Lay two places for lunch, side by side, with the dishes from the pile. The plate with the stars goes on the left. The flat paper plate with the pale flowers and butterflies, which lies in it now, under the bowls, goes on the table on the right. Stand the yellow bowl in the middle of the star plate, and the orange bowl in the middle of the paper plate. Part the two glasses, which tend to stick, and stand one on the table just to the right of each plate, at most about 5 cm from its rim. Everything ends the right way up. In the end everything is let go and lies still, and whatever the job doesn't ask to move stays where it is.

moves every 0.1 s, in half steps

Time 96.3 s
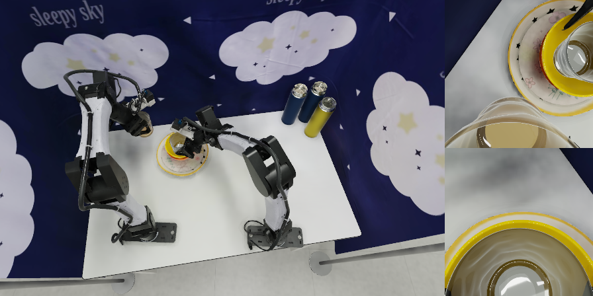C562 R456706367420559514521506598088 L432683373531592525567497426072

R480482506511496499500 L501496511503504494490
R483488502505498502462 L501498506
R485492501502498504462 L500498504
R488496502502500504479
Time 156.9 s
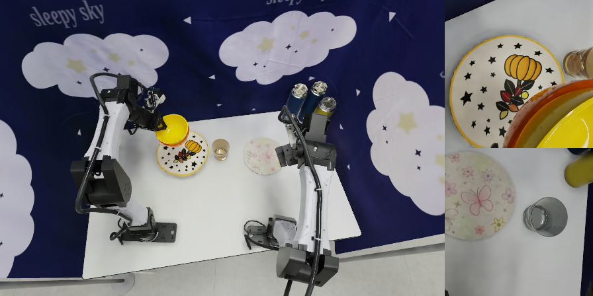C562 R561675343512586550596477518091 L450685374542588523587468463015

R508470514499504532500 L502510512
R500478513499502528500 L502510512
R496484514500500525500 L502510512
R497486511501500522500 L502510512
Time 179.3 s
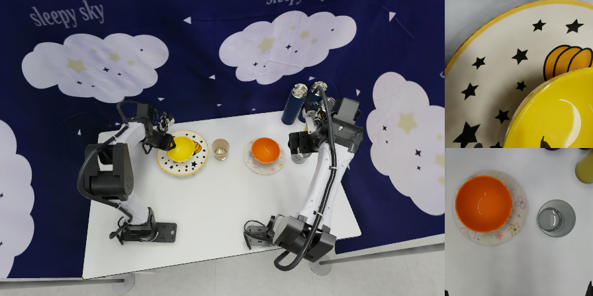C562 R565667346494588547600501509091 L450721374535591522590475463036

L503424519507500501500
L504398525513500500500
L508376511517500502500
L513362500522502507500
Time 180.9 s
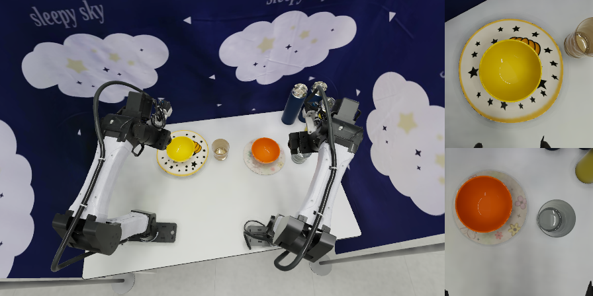C562 R565667346494588547600501509091 L455675355523589539591494460036

L495482503506498506500
L496482505507498505500
L497482504507498505500
L497482504507498505500
L497482504507498505500
L497482504507498505500
L497482504507498505500
L496482505506498503500
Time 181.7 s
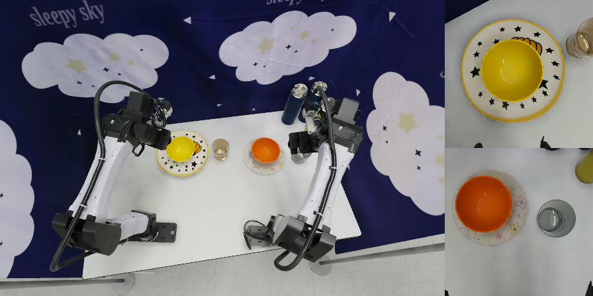C562 R565667346494588547600501509091 L455675355521589540592496460036

L495484503
L497490499
L499494498
L499494498
L499494498
L499494498
L499494498
L499494498
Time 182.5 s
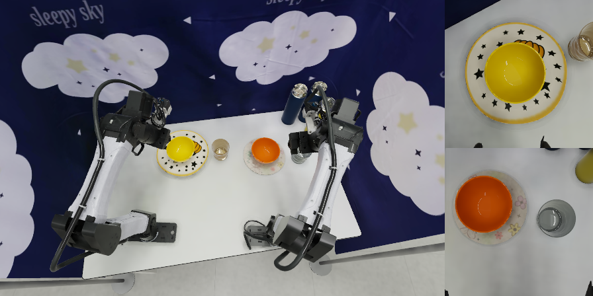C562 R565667346494588547600501509091 L455674356520589541592497461036

L499496498
hold
hold
hold
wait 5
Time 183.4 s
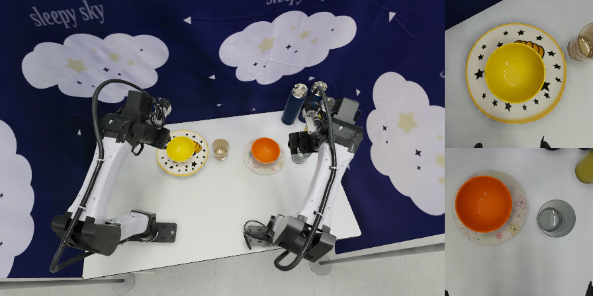C562 R565667346494588547600501509091 L455673356520589542592497461036

hold
hold
hold
hold
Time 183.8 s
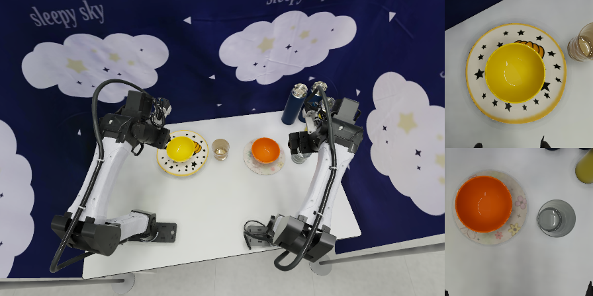C562 R565667346494588547600501509091 L455673356520589542592497461036

hold
hold
hold
hold
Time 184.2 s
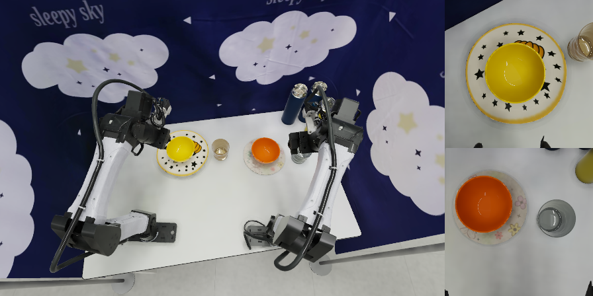C562 R565667346494588547600501509091 L455673356520589542592497461036

done
